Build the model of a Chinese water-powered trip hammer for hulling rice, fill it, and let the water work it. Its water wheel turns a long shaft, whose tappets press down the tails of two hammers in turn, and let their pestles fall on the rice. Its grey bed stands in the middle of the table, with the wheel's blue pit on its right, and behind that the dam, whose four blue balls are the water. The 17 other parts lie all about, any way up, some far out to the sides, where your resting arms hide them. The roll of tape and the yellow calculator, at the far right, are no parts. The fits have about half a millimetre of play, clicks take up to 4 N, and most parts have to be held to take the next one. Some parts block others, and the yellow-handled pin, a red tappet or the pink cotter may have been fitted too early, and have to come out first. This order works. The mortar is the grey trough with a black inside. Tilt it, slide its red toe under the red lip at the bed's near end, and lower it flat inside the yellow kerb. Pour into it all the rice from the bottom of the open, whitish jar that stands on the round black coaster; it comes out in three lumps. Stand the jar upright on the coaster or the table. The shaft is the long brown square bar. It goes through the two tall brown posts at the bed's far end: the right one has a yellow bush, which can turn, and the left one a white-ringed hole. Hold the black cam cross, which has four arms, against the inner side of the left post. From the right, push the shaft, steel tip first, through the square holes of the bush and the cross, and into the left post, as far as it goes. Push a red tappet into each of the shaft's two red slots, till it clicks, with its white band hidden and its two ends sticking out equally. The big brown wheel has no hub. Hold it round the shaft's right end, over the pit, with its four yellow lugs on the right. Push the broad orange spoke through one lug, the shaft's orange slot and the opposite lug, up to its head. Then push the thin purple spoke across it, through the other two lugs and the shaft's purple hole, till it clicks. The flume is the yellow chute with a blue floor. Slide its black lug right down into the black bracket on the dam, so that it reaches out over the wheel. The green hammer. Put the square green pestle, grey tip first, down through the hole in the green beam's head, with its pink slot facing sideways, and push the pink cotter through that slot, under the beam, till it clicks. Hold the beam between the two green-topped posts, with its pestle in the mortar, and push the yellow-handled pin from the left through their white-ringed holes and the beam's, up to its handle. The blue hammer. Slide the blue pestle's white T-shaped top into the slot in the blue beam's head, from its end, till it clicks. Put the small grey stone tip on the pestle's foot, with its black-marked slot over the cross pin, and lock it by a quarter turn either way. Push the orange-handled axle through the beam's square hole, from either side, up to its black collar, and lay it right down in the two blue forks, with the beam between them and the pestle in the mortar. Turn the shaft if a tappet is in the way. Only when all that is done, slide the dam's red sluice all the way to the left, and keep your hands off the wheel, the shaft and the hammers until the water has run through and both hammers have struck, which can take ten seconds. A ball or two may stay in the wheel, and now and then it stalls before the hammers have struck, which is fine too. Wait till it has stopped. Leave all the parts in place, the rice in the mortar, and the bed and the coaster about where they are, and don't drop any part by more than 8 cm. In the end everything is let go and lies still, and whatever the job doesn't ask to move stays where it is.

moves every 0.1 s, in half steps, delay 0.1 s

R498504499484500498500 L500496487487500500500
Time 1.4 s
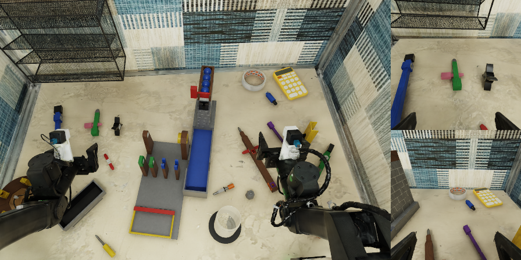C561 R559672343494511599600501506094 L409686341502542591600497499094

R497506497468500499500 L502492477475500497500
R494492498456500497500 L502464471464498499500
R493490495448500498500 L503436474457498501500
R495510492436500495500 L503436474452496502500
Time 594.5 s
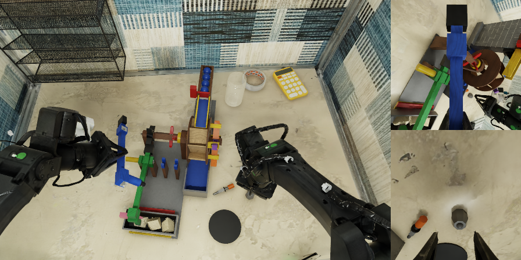C561 R540694308501600502586500449044 L453656320554575538566434537014

hold
hold
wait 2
R496518505503500503500
R493532508504500506500
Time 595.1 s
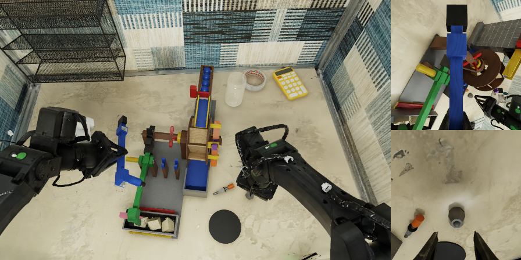C561 R541694307502600501586499449044 L453656320554575538566434537014

R493534508505500508500
R496536505504500506500
R498530506504500506500
R498530506
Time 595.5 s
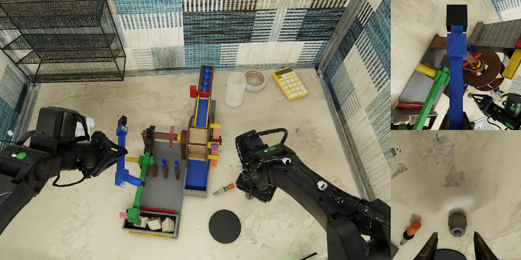C561 R540699307500600501586501448044 L453656320554575538566434537014

R499526504
R499522502
R501520498501500503500
R501522496500500500500
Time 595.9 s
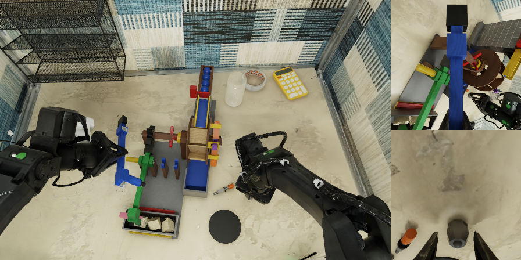C561 R540702307499600501585501448044 L453656320554575538566434537014

R502522494498500499500
R501518496
R501512498
R500508500
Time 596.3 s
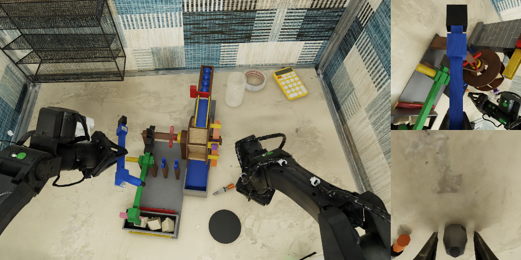C561 R541704306500600500585500448044 L453656320554575538566434537014

R500506500
R501506498
R501506498
hold
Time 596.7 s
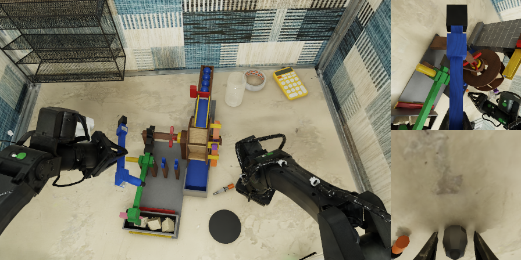C561 R541705306500600500585501448044 L453656320554575538566434537014

hold
R499500502500498500460
R500500500500498500460
R500500500500500500476
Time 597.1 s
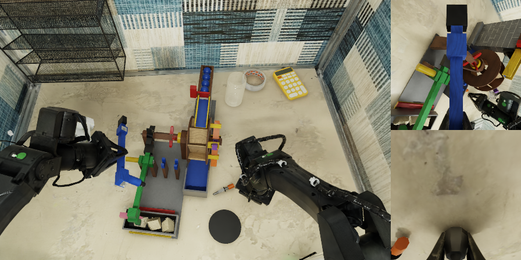C561 R541705306499600501585501448025 L453656320554575538566434537014

R500500500500500500476
R500500500500500500476
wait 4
R499470497 L516490502509504488490
R499440497499498502490 L533478504519508477490
R498434499 L532474505522508476490
R482418502514490514490 L538454506531508469490
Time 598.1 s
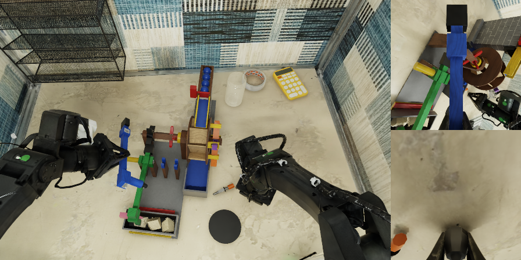C561 R541703306500600499585500448025 L455658319557573537564432536014

R472416494521480523490 L547438505540510461490
R464424487528474529490 L553436500542512456490
R461438484531472533490 L558432498543514452490
R458456480531470533490 L559426501546514451490
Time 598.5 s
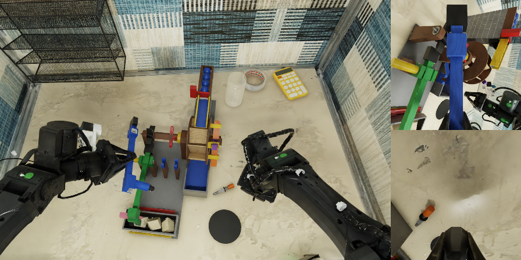C561 R538691306489599511588515454025 L460657317569559542553419526014

R454458487532468533490 L559422501548514450490
R448452498537466537490 L556414499551514449490
R445448503541466539490 L554410499554512447490
R444446503541466539490 L553402496556512446490
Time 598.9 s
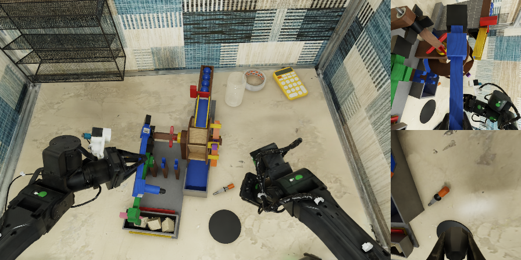C561 R534686302473594521589533469025 L468656315581538544536408513014

R445444503543466539490 L550396491559512445490
R443442504543466539490 L545420493547510453490
R444440503545466540490 L539452493534510466490
R444436503545466540490 L523460496526506476490
